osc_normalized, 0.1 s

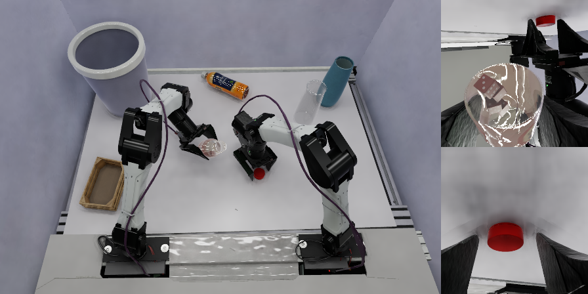R 262 -100 13, -1 -1 -100, 50 -87 0, 69. L 297 68 109, -51 -60 -62, 73 -68 6, 60. Camera -171 49 956, 50 -1 -87, -2 -100 0

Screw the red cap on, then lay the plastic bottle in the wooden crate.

[-0.005, -0.001, -0.009, -0.004, 0.004, 0.005, -0.62, 0.000, 0.000, 0.000, 0.000, 0.000, 0.000, -0.31]
